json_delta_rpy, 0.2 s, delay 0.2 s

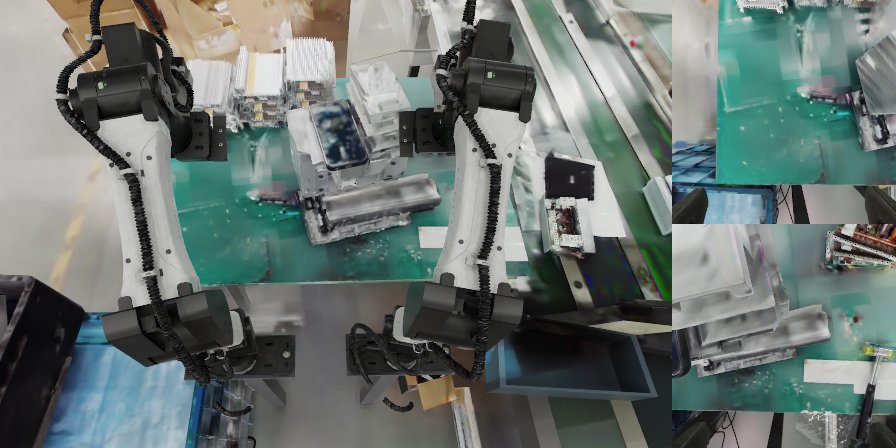R 277 -193 316, 46 2 -89, 2 -100 -1, 94. L 271 205 315, 47 1 -88, 2 -100 0, 94. Camera -166 -7 833, 49 -3 -87, -3 -100 2

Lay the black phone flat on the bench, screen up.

{"right": {"position": {"x": -3.4, "y": 20.9, "z": -8.1}, "rotation": {"roll": 0.3, "pitch": -3.7, "yaw": 2.0}}}
